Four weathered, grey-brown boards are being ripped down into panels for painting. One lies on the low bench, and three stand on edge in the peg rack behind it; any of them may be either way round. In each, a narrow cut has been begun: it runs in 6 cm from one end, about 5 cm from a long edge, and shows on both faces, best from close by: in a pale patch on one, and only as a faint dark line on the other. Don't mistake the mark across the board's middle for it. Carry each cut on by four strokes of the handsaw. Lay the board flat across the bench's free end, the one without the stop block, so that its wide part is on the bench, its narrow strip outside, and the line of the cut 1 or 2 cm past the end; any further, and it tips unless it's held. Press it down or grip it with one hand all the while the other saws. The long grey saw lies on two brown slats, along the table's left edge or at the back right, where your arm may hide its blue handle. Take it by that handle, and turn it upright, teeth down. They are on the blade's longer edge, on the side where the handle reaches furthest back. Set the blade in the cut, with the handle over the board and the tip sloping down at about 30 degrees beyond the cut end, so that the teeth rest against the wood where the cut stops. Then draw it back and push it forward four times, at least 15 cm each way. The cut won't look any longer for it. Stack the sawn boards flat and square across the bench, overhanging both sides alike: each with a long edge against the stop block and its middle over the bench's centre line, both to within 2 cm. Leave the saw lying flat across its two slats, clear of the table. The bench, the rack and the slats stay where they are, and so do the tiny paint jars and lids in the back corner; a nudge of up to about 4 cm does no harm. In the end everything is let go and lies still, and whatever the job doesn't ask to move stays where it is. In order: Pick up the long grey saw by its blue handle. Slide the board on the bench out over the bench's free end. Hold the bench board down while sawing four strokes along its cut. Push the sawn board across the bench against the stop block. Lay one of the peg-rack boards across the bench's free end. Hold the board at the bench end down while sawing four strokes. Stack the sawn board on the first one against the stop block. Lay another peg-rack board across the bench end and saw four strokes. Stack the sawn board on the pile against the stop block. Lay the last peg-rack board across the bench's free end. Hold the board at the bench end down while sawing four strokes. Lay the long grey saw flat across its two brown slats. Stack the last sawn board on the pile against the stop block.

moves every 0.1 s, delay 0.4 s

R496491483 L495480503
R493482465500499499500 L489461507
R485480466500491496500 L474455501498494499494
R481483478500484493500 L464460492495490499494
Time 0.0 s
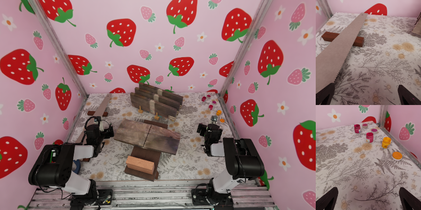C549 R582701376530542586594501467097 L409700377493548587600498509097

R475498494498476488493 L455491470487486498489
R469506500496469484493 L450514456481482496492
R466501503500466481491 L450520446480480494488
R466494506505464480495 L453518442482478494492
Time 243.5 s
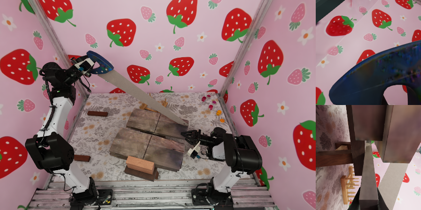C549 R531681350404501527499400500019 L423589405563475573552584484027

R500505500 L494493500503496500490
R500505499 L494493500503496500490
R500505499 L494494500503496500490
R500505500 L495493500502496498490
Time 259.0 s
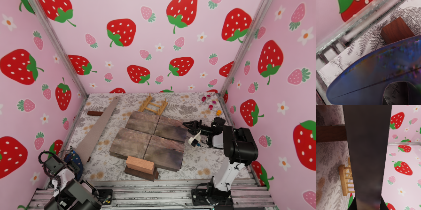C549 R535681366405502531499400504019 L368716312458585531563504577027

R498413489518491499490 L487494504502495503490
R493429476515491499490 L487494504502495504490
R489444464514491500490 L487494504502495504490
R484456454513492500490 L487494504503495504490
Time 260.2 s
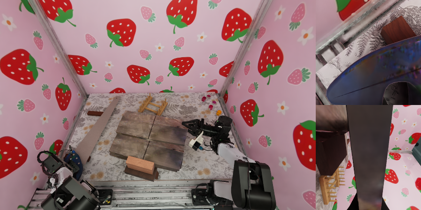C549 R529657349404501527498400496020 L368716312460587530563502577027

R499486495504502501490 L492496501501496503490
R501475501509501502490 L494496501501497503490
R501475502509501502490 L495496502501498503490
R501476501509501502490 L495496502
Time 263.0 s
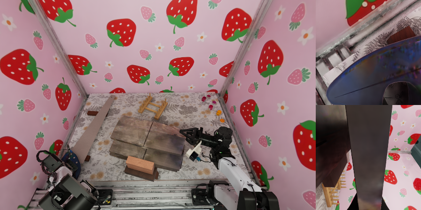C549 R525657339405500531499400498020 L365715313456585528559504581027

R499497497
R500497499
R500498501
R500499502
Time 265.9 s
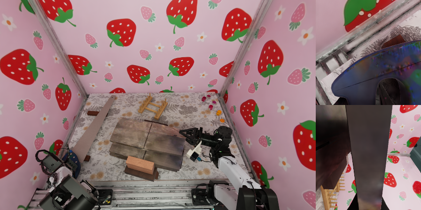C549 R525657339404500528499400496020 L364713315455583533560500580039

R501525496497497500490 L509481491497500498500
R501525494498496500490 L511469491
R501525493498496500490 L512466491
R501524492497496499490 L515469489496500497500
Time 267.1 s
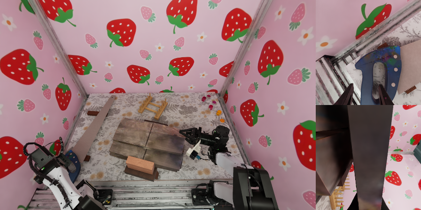C549 R526664343404500528500400499020 L368688312453582533560502580039

R499506495498498500540 L503504498
R499507496497499500532 L502504498
R500508501494502500500 L502504498
R500509503494503500500 L502504499
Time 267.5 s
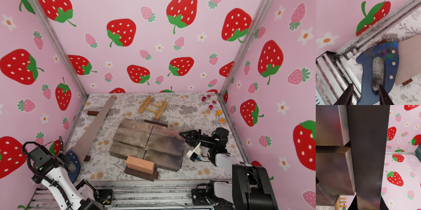C549 R526667341404501526499400500022 L370687310455584531560503580039

R500507504494503500500 L501503499
R500506504495503500500
R500504503496503500500
R500503502497502500500
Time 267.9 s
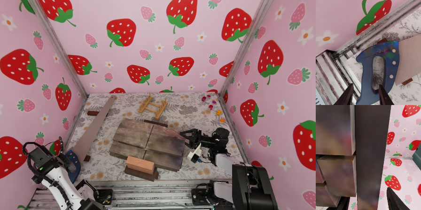C549 R526667339403500522499400496058 L370688310456584530560502580039

R505500515
R509496528
R510493539498499501500
R509490543497499501500
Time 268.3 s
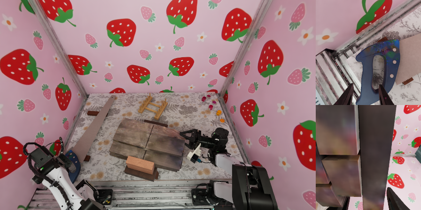C549 R526668340403501524499400501058 L371689310456585530559502580039

R502491539490497502500
R497493537482495502500
R491496535473495503500
R486500532467494503500
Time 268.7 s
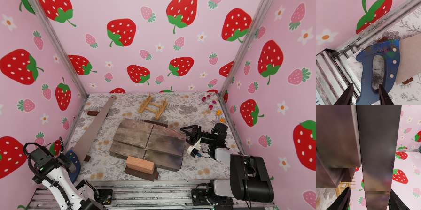C549 R528669349404502527499400505058 L371689310456585530559502580039

R482505526462495502500
R481506524460496501500
R480506518459496500495
R479506515458496499495
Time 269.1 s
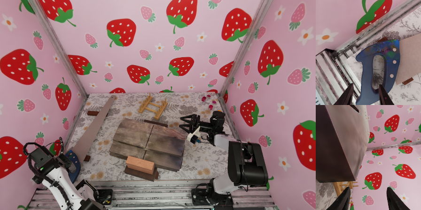C549 R528666362403505525500402519058 L371689310456585530559502580039

R478506510457496498495
R478505506457496497500
R478504500457496496500
R478504496457495495500
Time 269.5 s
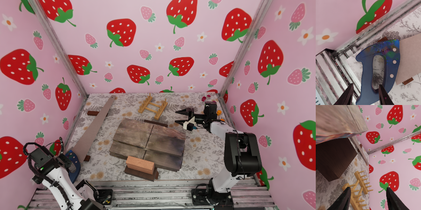C549 R523666371402511518499414550055 L371689310456585530559502580039

R478502490457495494500
R478500486457495493500
R479498480457495492495
R479496477457495491495
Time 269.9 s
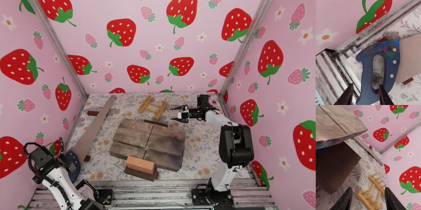C549 R516666375402520509494437577052 L371689310456585530559502580039

R477498476462496492500
R473500476467497493500
R467505480476498496500
R462507488484500498500
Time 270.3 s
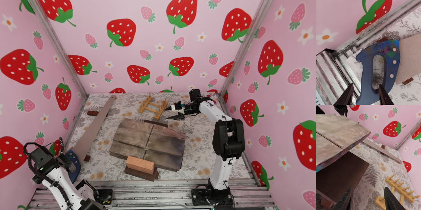C549 R509664374404529495486467593049 L371689310456585530559502580039

R472506496490501500500
R484502501495502501500
R494493505499502502500
R497492504
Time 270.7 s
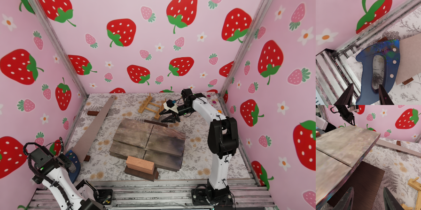C549 R500665367407533483480495598047 L371689310456585530560502580039

R498492501
R498492501
R499492500
R499492500
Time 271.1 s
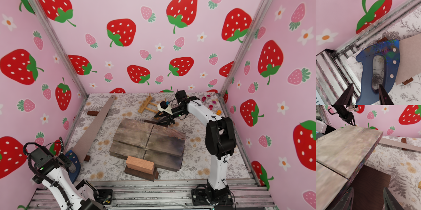C549 R495668366408534481481502598047 L371689310456585530560502580039

R499493499
R499493499
R499493499
R500494499
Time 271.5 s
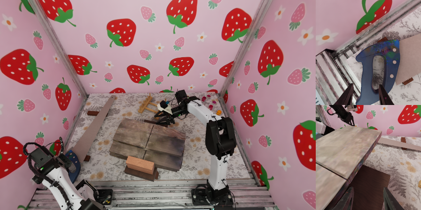C549 R495668366408534482482503598047 L371689310456585530560502580039

R500496499
R500497500
hold
hold
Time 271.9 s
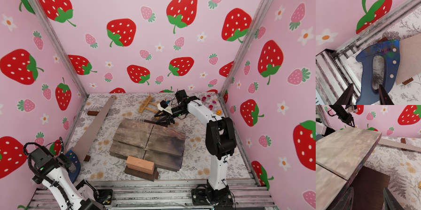C549 R495667366407533482481503598047 L371689310456585530560502580039

hold
R493500498
R485501494
R485501485
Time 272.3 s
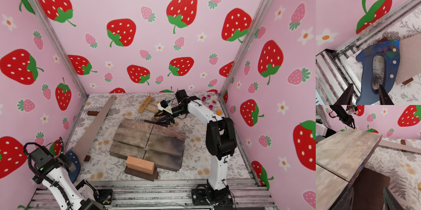C549 R494666366407532481481502598047 L371689310456585530560502580039

R487504475
R491506473
R491507470497500498500
R488508462494499498500
R486509453490497499500
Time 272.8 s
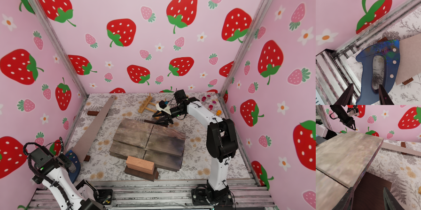C549 R492664364407531482481499598047 L371689310456585530560502580039

R484509446487495499500
R482510443486493499500
R482511443486493499500
R483512443486493499500
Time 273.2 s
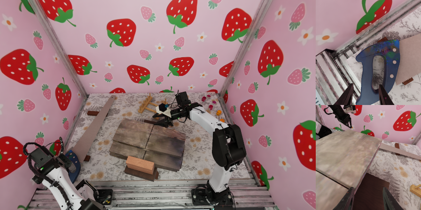C549 R492663361406533491487489599046 L371689310456585530560502580039

R485513452485493499500
R487514460485492499500
R490515469485492498500
R496520482488496497500
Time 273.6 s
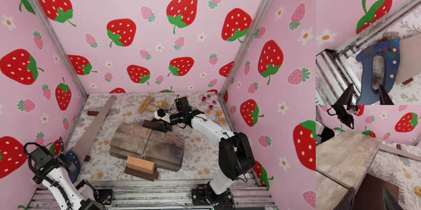C549 R490662353406533493489488599046 L371689310456585530560502580039

R507515505491499496500
R514510522493500496500
R519504534494500496500
R523499541497501497500
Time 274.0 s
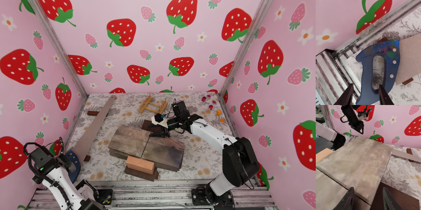C549 R486661343406530484482494598046 L371689310456585530560502580039

R526496533499499498507
R529496525499499498507
R534497518499499499519
R538496513499499499515
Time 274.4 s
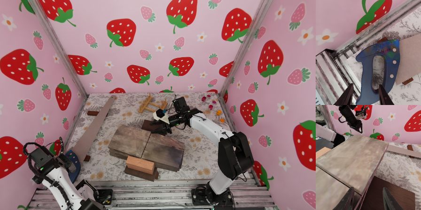C549 R490661350406531483482500598046 L371689310456585530560502580039

R540495510499499499522
R541494509499499499515
R541495507498499499523
R541494506498498499515
